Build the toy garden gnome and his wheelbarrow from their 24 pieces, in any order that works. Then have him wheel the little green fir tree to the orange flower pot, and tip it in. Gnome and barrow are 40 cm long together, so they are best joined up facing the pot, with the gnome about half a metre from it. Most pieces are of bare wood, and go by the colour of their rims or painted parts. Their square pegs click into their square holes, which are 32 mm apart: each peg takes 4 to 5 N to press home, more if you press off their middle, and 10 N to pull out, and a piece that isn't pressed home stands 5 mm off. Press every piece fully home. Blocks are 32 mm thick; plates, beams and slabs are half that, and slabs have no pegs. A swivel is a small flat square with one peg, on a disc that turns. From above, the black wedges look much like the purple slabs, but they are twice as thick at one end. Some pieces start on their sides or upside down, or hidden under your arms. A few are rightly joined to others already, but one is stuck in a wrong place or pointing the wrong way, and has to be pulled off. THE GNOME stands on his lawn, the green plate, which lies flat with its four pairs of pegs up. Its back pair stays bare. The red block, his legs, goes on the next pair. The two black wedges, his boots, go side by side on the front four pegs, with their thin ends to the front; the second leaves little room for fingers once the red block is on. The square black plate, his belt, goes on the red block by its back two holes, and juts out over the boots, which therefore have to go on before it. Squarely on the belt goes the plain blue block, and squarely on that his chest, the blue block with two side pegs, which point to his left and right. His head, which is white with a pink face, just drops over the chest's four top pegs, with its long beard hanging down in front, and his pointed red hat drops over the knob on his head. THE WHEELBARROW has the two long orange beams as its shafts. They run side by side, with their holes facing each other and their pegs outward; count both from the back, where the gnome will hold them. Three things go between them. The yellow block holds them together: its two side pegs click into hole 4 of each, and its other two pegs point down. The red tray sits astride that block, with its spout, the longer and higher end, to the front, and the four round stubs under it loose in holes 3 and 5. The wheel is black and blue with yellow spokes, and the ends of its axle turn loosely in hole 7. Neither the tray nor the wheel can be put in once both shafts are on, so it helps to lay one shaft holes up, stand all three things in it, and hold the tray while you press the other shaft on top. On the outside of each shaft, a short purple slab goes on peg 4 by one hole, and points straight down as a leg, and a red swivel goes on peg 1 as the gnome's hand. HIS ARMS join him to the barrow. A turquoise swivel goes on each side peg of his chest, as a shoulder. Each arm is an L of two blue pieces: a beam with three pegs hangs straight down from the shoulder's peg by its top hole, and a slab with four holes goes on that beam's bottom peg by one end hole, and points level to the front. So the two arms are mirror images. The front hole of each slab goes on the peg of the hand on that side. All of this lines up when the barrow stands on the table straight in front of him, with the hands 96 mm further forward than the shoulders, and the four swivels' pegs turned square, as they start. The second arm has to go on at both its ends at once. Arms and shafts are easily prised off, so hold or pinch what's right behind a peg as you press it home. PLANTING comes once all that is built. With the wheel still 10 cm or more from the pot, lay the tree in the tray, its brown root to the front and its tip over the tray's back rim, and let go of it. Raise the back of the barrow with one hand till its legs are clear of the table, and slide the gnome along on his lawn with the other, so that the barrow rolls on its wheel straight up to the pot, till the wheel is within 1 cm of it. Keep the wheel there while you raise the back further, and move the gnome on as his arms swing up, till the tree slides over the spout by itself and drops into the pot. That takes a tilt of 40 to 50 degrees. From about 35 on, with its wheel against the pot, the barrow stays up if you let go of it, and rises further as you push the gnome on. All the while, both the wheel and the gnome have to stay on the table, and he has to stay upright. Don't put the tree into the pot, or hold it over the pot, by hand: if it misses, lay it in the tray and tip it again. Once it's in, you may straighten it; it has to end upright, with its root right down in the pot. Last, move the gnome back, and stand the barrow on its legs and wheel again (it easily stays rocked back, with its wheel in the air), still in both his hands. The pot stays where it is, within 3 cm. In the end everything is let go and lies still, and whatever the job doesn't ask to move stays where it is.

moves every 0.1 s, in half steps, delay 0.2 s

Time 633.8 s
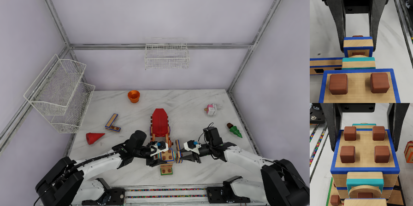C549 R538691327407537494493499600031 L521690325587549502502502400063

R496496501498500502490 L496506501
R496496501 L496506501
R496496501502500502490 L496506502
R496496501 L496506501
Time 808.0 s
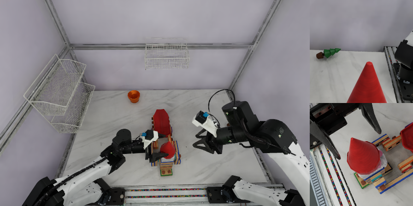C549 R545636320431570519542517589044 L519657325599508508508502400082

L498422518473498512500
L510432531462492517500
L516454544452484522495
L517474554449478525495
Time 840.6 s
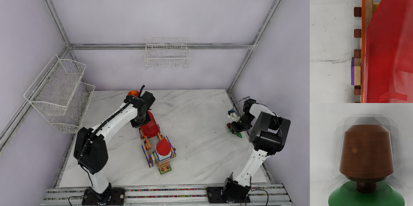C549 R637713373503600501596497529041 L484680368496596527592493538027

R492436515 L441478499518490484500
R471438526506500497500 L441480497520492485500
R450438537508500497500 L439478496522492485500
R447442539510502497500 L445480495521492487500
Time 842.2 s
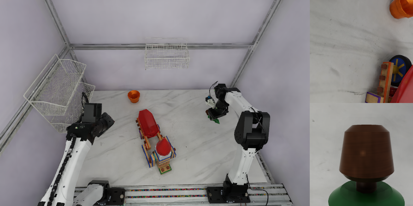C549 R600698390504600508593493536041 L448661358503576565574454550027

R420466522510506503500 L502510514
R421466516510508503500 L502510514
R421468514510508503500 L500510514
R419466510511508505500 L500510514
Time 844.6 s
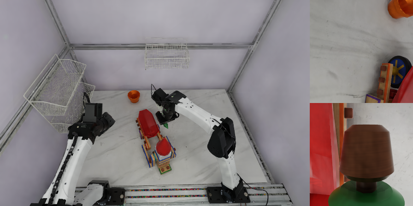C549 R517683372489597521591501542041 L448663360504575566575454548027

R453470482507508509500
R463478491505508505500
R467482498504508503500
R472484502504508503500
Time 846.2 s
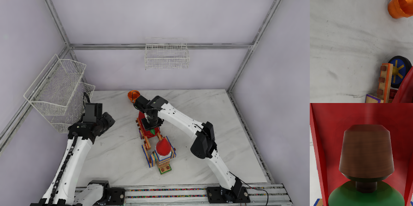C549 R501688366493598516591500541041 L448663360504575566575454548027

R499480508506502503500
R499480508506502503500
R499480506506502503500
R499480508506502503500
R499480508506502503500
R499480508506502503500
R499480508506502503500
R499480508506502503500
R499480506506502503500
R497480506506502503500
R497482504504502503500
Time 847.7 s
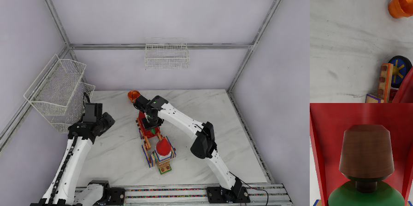C549 R501687366493598517592499540041 L448663360504575566575454548027

R498488502
R498488502
R498488502
R496488502
R496488502
R498492500
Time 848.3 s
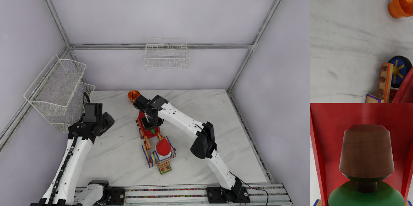C549 R501687367493598518592499540041 L448663360504575566575454548027

hold
hold
hold
R500514498
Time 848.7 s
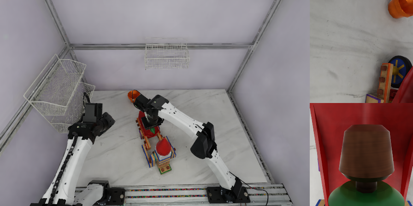C549 R501686367492598519592500540041 L448663360504575566575454548027

R500528498
R500534500500500500500
R495518505502502504500
R489500509505502507500
R489490509507502509500
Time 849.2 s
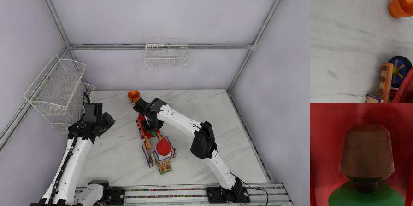C549 R503693365497599515592497540041 L448663360504575566575454548027

R493496507505500505500
R495498505503500506500
R495498505505500505500
R495504505
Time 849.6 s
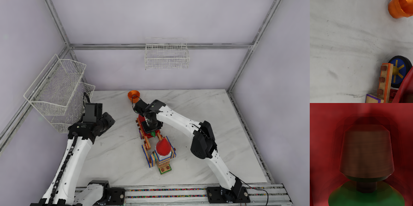C549 R502695366496599516592498539041 L448663360504575566575454548027

R496504502
R496502502
R496502502
R496502502
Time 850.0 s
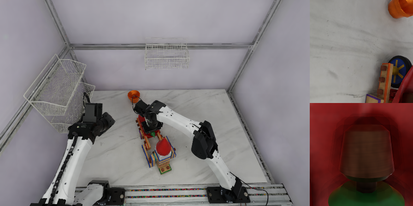C549 R502696366495598517592498539041 L448663360504575566575454548027

R496502502
R496502502
R496502502
R496502502
hold
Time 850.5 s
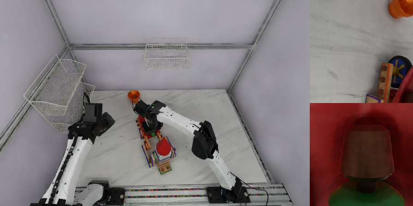C549 R502696366495598518592498539041 L448663360504575566575454548027

R496502502
hold
hold
hold
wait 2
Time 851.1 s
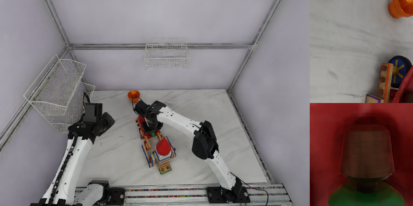C549 R502696366495598518592498539041 L448663360504575566575454548027

hold
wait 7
R498500500498500500526
R498500500498500500526
R504502498498500498516
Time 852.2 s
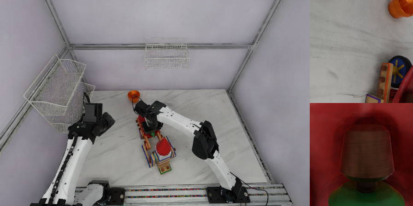C549 R501696367493598518592499539050 L448663360504575566575454548027

R511502493495500495500
R511502493495500495500
R511502491495500495500
R511504491495500495500
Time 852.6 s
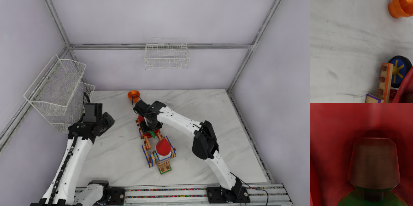C549 R500696367491598519592501539066 L448663360504575566575454548027

R511504491495500495500
R511502493495500493500
R513502492495500493500
R513504490495500493500
R513504490495500493500
R515488488497500494500
R516474486497500494500
R513440478499498496500
R512406470502496498500
R499382444508486497500
R489380415511476495500
R486384391517466492518
R487382387521462493518
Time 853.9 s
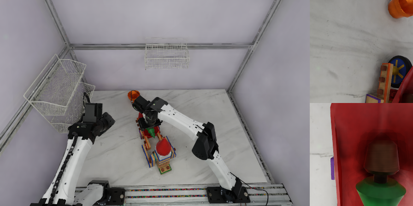C549 R496685366486596523591503542066 L448663360504575566575454548027

R499380395528462494509
R504378407532464496500
R517380409534464498500
R522382408534464498500
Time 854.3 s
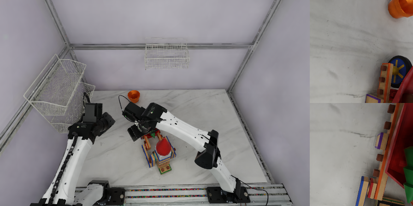C549 R487669348477593529580501560083 L448663360504575566575454548027

R534386405536464497500
R542392406536466495500
R555402408535468493500
R561408411537470493500
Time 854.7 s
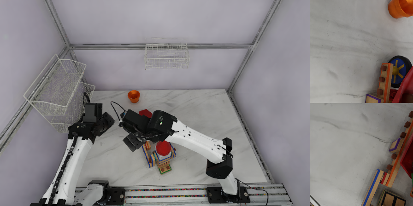C549 R485651332464586538567495574083 L448663360504575566575454548027

R578416415539470491500
R588418418539472491500
R593432436537476491500
R593446452535480491500
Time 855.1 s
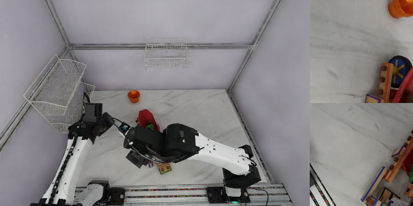C549 R490636314453577543552485584083 L448663360504575566575454548027

R592460464535484489500
R593472470535486487500
R595482472537488487500
R585490485533492488500
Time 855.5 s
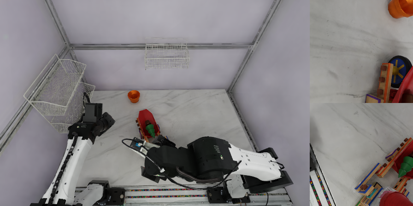C549 R501627303446571546540474588083 L448663360504575566575454548027

R586504495533498488500
R587518505533502488500
R578544508531508490500
R562552512526516499500
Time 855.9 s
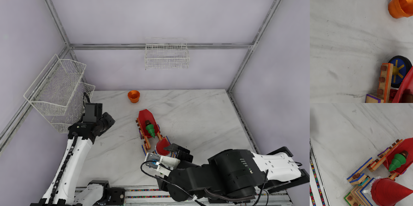C549 R512626297444566550532461587083 L448663360504575566575454548027

R528558517518526512500
R504560518511532523500
R492552517506532529500
R486550520502534532500
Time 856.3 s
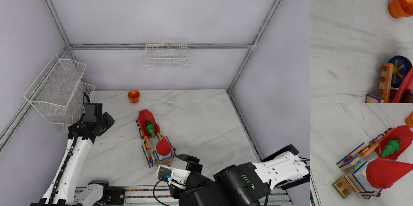C549 R521639296449563558533452581083 L448663360504575566575454548027

R487548524499536536500
R487544524498534534500
R491550527498536533500
R492550529496536533500
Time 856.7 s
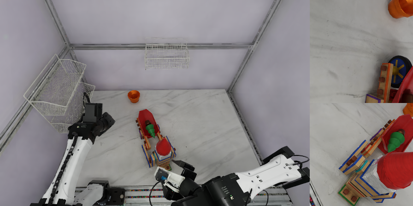C549 R518654297451558565550458576083 L448663360504575566575454548027

R494552531498536529500
R498558534497536527500
R501564536499536526500
R503564536499534524500
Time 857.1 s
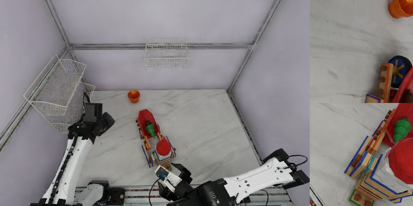C549 R517663299453556568564468570083 L448663360504575566575454548027

R507564537499534524500
R509564537499536526500
R513564539499534524500
R517566540501534524500
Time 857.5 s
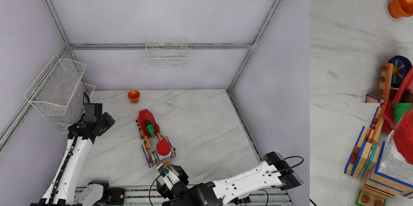C549 R517676303457554572576479561083 L448663360504575566575454548027

R519566540501534524500
R521560538503532522500
R516540530504526518500
R512530527506520513500
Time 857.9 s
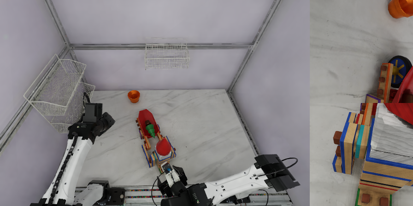C549 R519690307462553576586489550083 L448663360504575566575454548027

R510526527507516509500
R513528526509514505500
R515526526508512501500
R513520523508510501500
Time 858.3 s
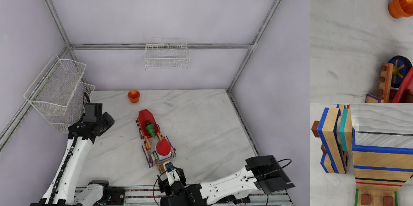C549 R520697310464553577590498544083 L448663360504575566575454548027

R513514521510510499500
R514514518510510497500
R516514518510510497500
R519514520509510495500
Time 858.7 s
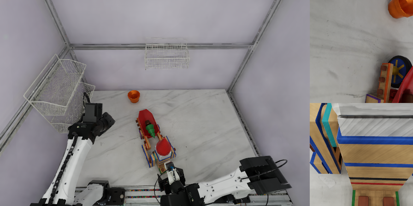C549 R520701311464552578591501541083 L448663360504575566575454548027

R519514520509510495500
R518508518511508495500
R518504516511506493500
R518500516511506493500
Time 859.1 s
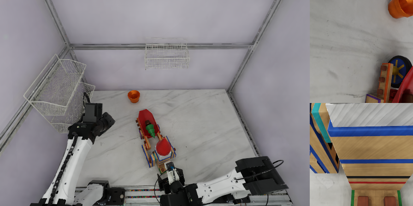C549 R520703312465552578592503540083 L448663360504575566575454548027

R516498516511506491500
R518498516511506491500
R520498514511506489500
R520500514511506489500
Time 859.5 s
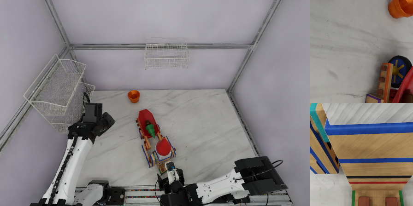C549 R520704312464551578592505539083 L448663360504575566575454548027

R520500514511506489500
R520500514511506489500
R520498514511506489500
R520500514511506489500
R520500512511506489500
R518500512509504489500
R517500510509504489500
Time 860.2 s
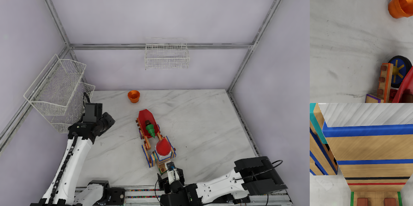C549 R520704312465551579592504539083 L448663360504575566575454548027

R515498510509504489500
R515498510509504489500
R515498510509504489500
R515498510509504489500
R515498510509504489500
R511498509507504491500
R509498507505502493500
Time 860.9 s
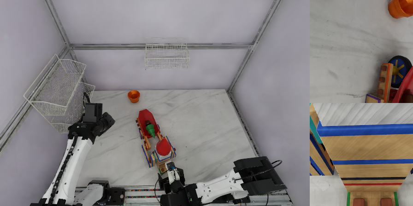C549 R521704313466550579592502538083 L448663360504575566575454548027

R507496505505502495500
R507496505505502495500
R507496505505502495500
R507496505503502496500
R506518513503502496500
R505534520503502496500
R505544524503502496500
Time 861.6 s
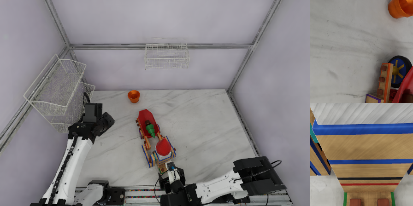C549 R522704313467550580593501538083 L448663360504575566575454548027

R500542518
R491530511
R489524507
R493522507
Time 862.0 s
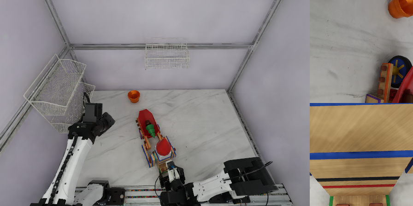C549 R523711317469549581593499535083 L448663360504575566575454548027

R497516504
R499518504
R498518502
R501524504499498494500
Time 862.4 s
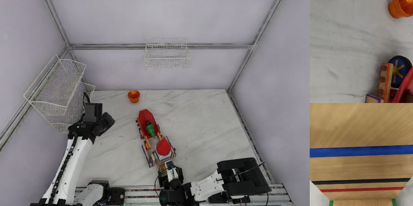C549 R522713318469548582594501535083 L448663360504575566575454548027

R501526504499498494500
R500520502499498494500
R502514500499496494500
R502508500499496494500
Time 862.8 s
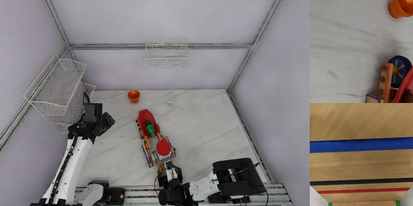C549 R521715319469548582594501535083 L448663360504575566575454548027

R504508499499496494500
R504508499499498494500
R504508499499498494500
R504508499499498494500
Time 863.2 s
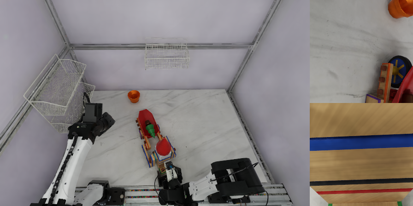C549 R521716319468548582594501535083 L448663360504575566575454548027

R504508499499498494500
R504508499499498494500
R504510499499498494500
R504510499499498492500
R504508498499498494500
R504506499499498494500
R504506499499498494500
R504506498499498494500
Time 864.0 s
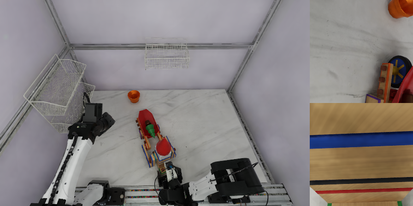C549 R521716319468548582593501536083 L448663360504575566575454548027

R504506498499498494500
R504506499499498494500
R504506499499498494500
R504506499499498494500
R504506498499498494500
R504506498499498494500
R504506499499498494500
R504506499499498494500
R504506498499498494500
R504506499
R504506499
R504506499
R504506499
R504506499
R504506499
R504506499
R504504499
hold
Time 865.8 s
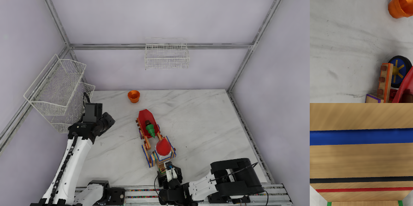C549 R521716319469549582593500536083 L448663360504575566575454548027

hold
hold
R500500500500500500460
R500500500500500500460
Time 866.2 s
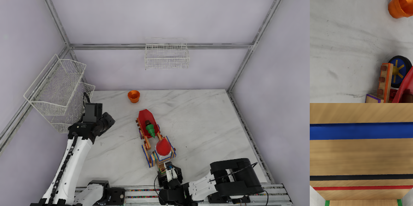C549 R521717319469549581593499536083 L448663360504575566575454548027

R500500500500500500460
R502500500500500498460
R500500500500500498460
R500500500500500500460
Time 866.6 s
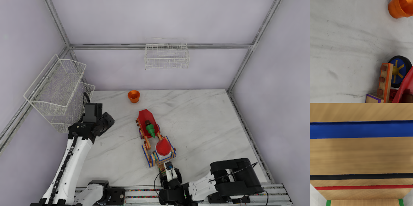C549 R521717319469549581593499536063 L448663360504575566575454548027

hold
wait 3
L517510522500502514489
L532522544497504527489
L535522552498504529494
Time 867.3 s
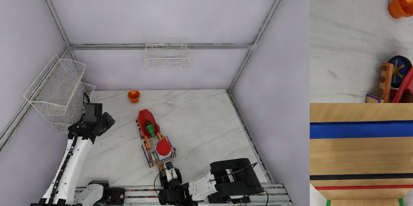C549 R521717319469549581593499536063 L448663360504575565575454548025

L532516558504500534500
L532504560513498539500
L529496557517496536500
L539500553517496536500
